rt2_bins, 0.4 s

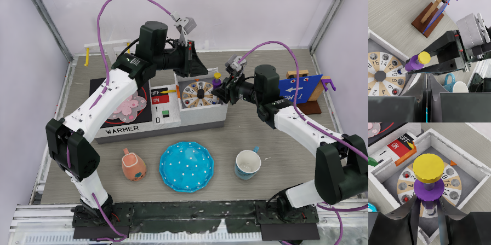R 372 -88 210, 59 77 -24, 79 -61 -1, 20. L 362 -39 322, 38 -85 -36, -71 -52 47, 0. Camera -193 7 938, 51 2 -86, -1 -100 -3

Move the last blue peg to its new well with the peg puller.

0 128 128 124 128 128 128 255 131 121 123 128 128 128 255
